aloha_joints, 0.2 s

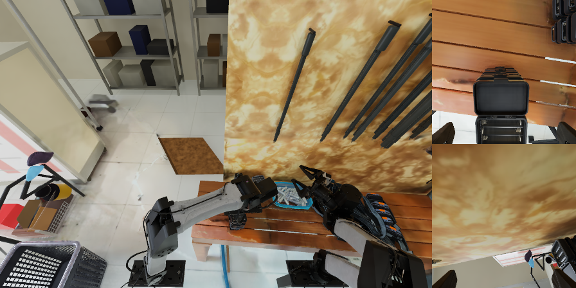R joints -19 67 17 45 -53 96, 325 -279 204, 83 56 -6, -15 12 -98, 87. L joints -65 109 100 -75 -15 -68, 203 -19 163, 28 2 -96, 7 -100 0, 94. Camera -79 67 854, 67 1 -74, 0 -100 -2
[-1.132, 1.903, 1.741, -1.302, -0.260, -1.194, 0.99, -0.330, 1.176, 0.294, 0.785, -0.918, 1.671, 0.92]

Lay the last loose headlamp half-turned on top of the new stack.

[-1.122, 1.747, 1.552, -1.196, -0.287, -1.217, 1.00, -0.330, 1.176, 0.294, 0.785, -0.918, 1.671, 0.92]
